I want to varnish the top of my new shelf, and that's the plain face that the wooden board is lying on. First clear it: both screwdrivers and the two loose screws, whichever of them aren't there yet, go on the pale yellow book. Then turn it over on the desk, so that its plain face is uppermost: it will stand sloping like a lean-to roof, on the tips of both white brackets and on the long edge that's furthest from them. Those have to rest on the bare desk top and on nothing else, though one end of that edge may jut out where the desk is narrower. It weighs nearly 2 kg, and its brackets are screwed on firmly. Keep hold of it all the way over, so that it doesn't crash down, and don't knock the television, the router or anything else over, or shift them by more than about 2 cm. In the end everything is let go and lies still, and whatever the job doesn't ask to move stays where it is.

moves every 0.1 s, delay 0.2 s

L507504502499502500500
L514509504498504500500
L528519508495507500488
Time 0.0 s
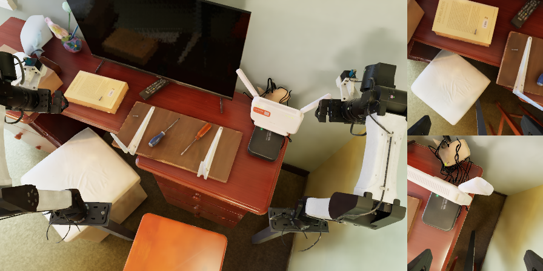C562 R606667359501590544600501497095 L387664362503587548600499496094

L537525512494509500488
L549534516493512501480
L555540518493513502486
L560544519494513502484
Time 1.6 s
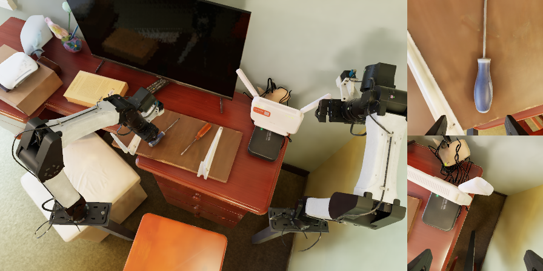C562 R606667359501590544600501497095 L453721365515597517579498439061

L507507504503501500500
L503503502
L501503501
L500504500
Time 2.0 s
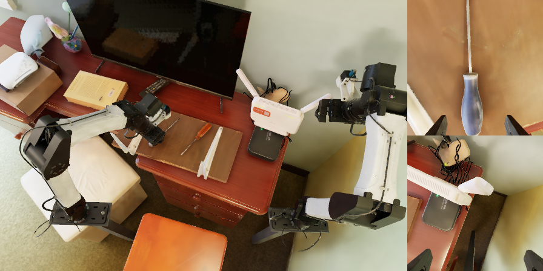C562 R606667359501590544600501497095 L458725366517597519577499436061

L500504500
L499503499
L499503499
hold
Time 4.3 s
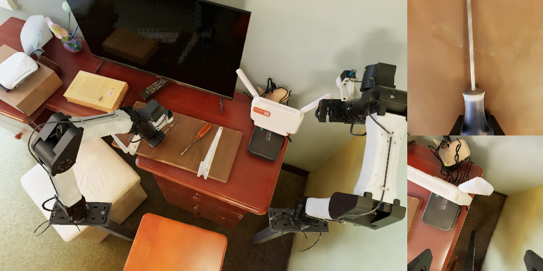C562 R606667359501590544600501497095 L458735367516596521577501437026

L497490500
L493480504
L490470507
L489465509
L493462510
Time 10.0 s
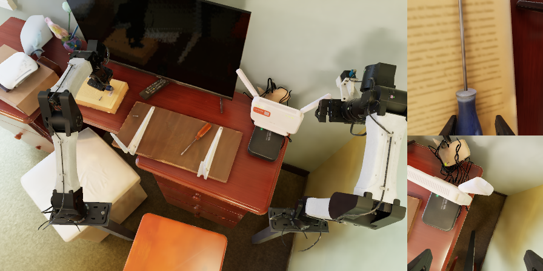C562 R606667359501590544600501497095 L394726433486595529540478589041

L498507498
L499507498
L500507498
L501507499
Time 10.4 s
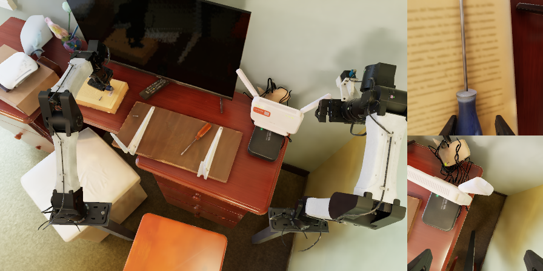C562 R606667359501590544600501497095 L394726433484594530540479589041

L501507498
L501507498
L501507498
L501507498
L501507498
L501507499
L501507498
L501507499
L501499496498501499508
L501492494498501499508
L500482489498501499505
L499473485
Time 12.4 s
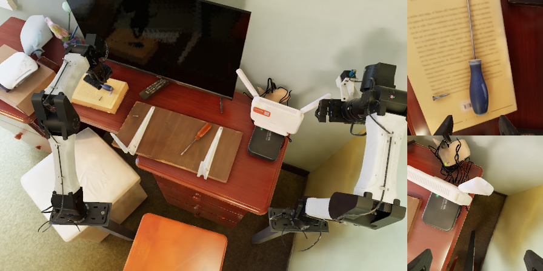C562 R606667359501590544600501497095 L400713423485595527551484585049

L579485472504538503505
L576481474505539502505
L577477474507540502500
L580476474507541501500
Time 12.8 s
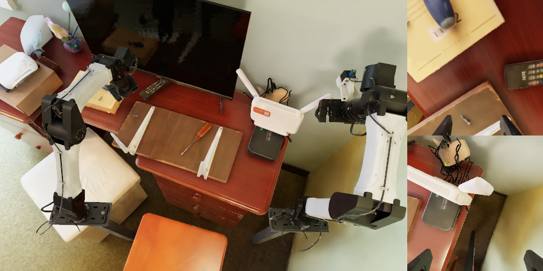C562 R606667359501590544600501497095 L427716409490596526579492560052

L580478472507542501500
L579479472507543501500
L578481471507542500500
L580483471507542500500
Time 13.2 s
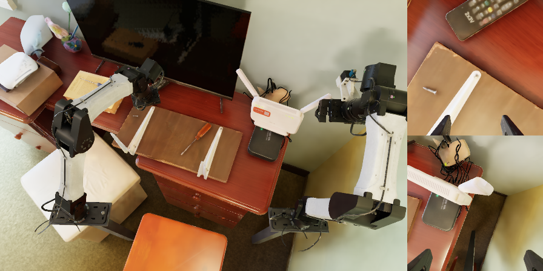C562 R606667359501590544600501497095 L453716399498595531597495522053

L582485471506541500500
L585488472506540499500
L584492472505537499500
L581495470504534499500
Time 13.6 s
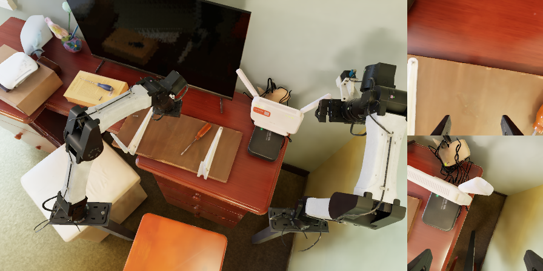C562 R606667359501590544600501497095 L477715388508594534598499481053

L567504475503529499500
L551513478502524499500
L528517486501517499500
L517515495501512497500
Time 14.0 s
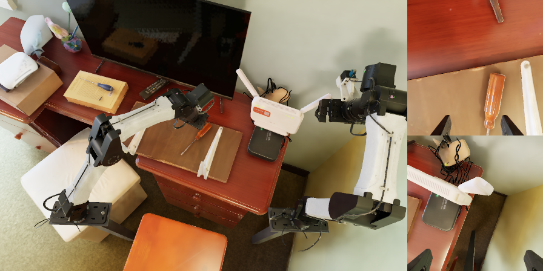C562 R606667359501590544600501497095 L501719379518592534586502450053

L510505500501508496500
L510496501501506495500
L511488502501504494500
L510488501500504494500
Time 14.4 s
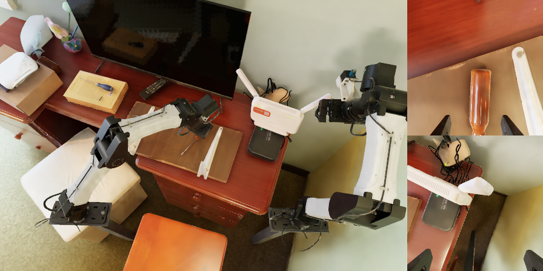C562 R606667359501590544600501497095 L504727376518593532581504441053

L508489500500503495500
L507489499499503496500
L505490500500502496500
L504490501500502497500
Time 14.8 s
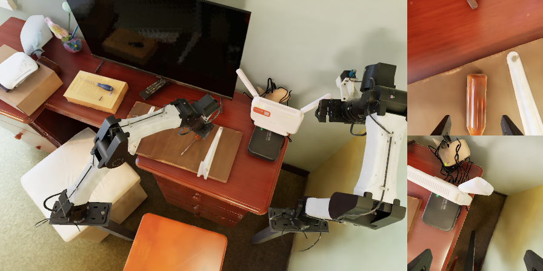C562 R606667359501590544600501497095 L505727376521592532580503440053

L503490502
L501491502
L501490502
L502491501
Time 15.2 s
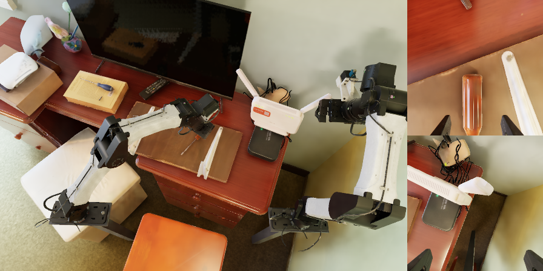C562 R606667359501590544600501497095 L506727376523592530579501438053

L502491501
L501491501
L501493500
L500494500
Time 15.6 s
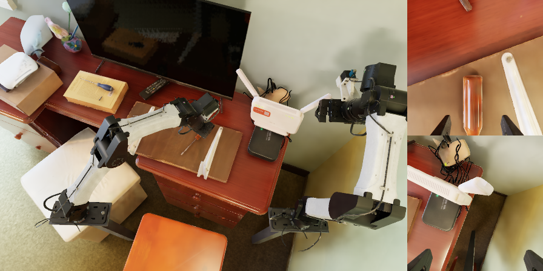C562 R606667359501590544600501497095 L506727376524592531578500438053

L500496500
hold
hold
hold
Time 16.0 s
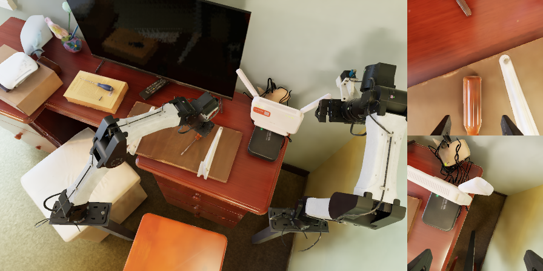C562 R606667359501590544600501497095 L506725376525592531578500438053

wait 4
L498505500498499498495
L497508500495499495495
L496512500493499493500
L496515501492498491500
L499519501493498490500
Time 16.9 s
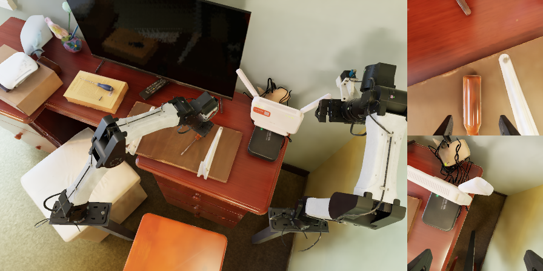C562 R606667359501590544600501497095 L506725376526592530578498438049

L503523499493499489500
L507521498495499491500
L509518498497500493500
L508511499499500495495
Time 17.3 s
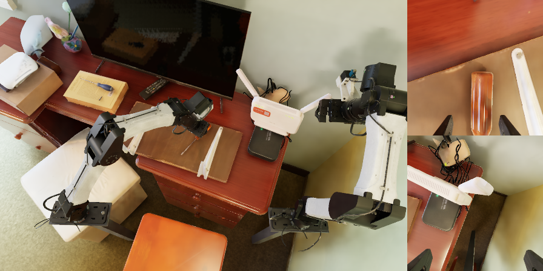C562 R606667359501590544600501497095 L503731377531592524580489441049

L505510499499500496495
L502510498
L501510497
L501508498
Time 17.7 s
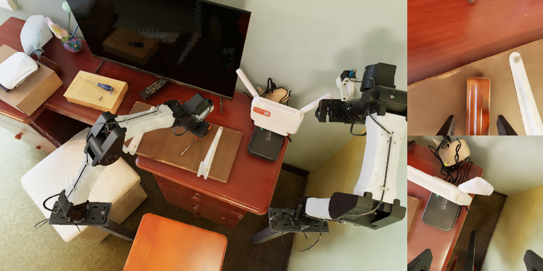C562 R606667359501590544600501497095 L505732377535591524579485441045

L501508498
L500506498498500500460
L500505499499500500460
L499504499499500500478
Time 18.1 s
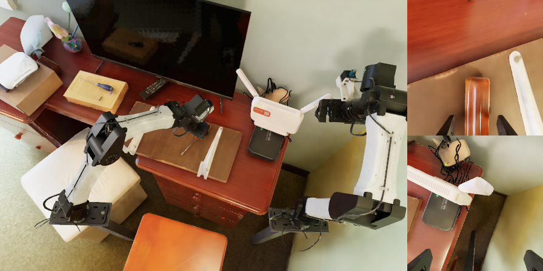C562 R606667359501590544600501497095 L505733377536590524579484441034

L499504500499500501479
L499504499499500501479
L498498500
L498491500
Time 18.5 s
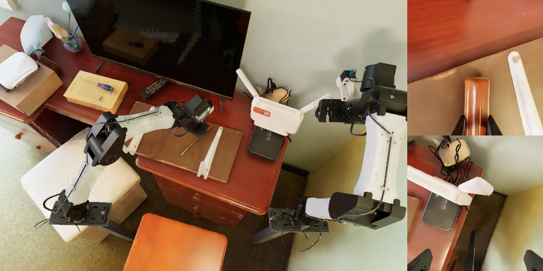C562 R606667359501590544600501497095 L505733376537590523579483441023

L492482502
L486473505
L483470507
L484466507
L492471505502501498490
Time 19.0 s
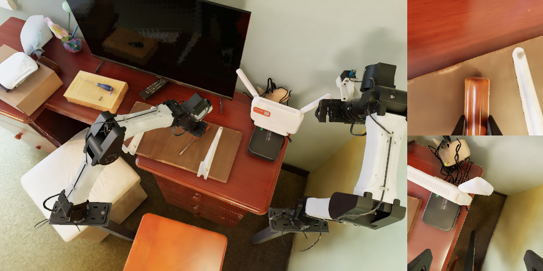C562 R606667359501590544600501497095 L503732377535591521580483442023

L498478501502502499490
L501486499
L501489498
L502488499
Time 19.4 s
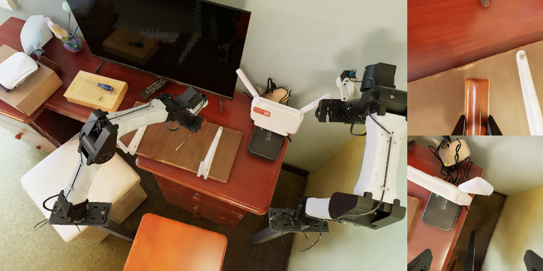C562 R606667359501590544600501497095 L499727379535591522580483443023

L502488500502502499490
L503488500502502499490
L503489501
L503490501
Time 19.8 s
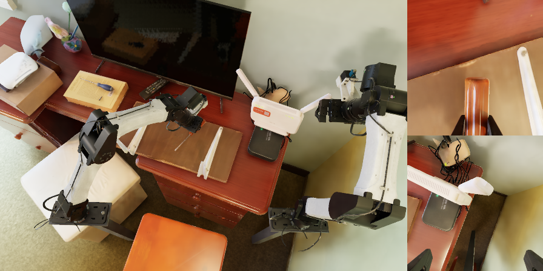C562 R606667359501590544600501497095 L499727378534591521580484442023

L501494501
hold
L499502499
L500503499
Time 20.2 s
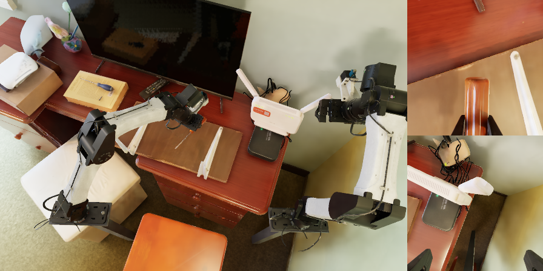C562 R606667359501590544600501497095 L499724379536591523579483441023

L500503500
L499503500
L499502500
L500502499
L500502499
L499502500
L499502500
L492500503500497500490
L484498505500495500490
L468494511500490500490
L455487520501485499490
L439481530502477498490
L430478534502472498490
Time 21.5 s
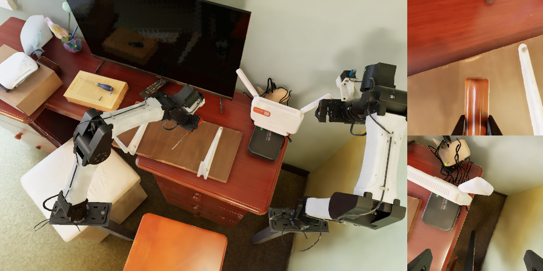C562 R606667359501590544600501497095 L494724379534592522582484445023

L424479536502466499490
L422482535502463500490
L419487533501460501490
L416491531500458502490
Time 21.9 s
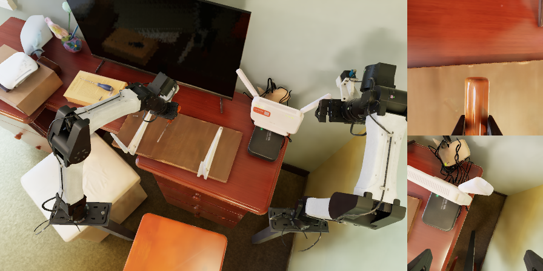C562 R606667359501590544600501497095 L472716389528591532593482469023

L414496530499456502490
L412498528499455502490
L411501527498454503490
L411502526498453503490
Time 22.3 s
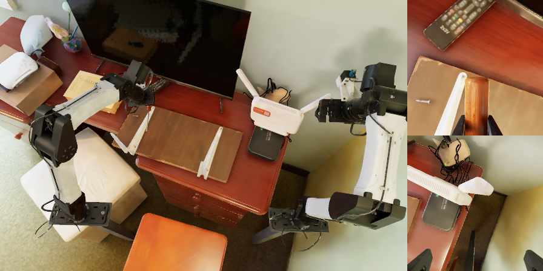C562 R606667359501590544600501497095 L447711401513590542598481509023

L412500527499453502490
L412502530499454503490
L412510528497455503490
L412515525495456503490
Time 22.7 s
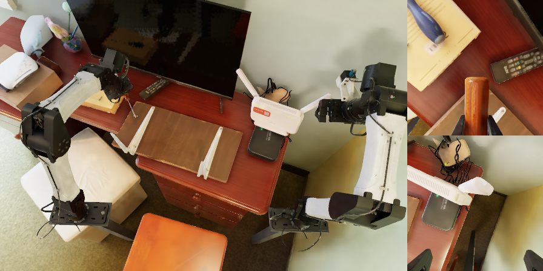C562 R606667359501590544600501497095 L421707411494589544583480552023

L412515522494459503490
L412514521494460503490
L426517514494468503490
L441522506493475503490
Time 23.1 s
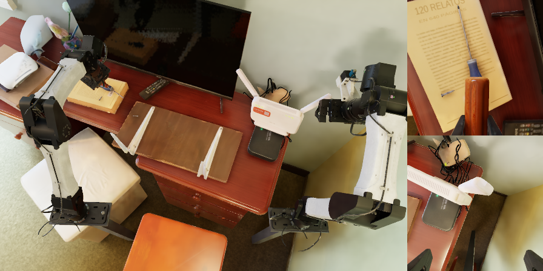C562 R606667359501590544600501497095 L394706424477589539554478581023

L454526499491481503490
L459526501491483503490
L469541500492486503490
L476559494492487502490
